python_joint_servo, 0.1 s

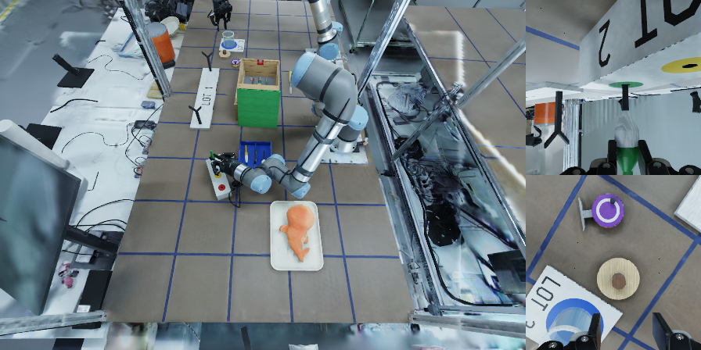R joints 78 -62 75 -106 -90 -136, 704 -390 190, 1 0 -100, 83 56 1, 46. L joints -41 -128 -112 -21 18 -98, 661 546 112, 75 -59 -30, 62 78 0, 21. Camera 455 1131 1014, -2 -48 -87, -100 -1 3
right.servo_j([1.357, -1.078, 1.315, -1.846, -1.572, -2.377])
right.gripper.move(0.046)
left.servo_j([-0.713, -2.230, -1.963, -0.362, 0.309, -1.714])
left.gripper.move(0.021)

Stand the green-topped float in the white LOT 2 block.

left.servo_j([-0.715, -2.231, -1.961, -0.359, 0.310, -1.716])
left.gripper.move(0.004)
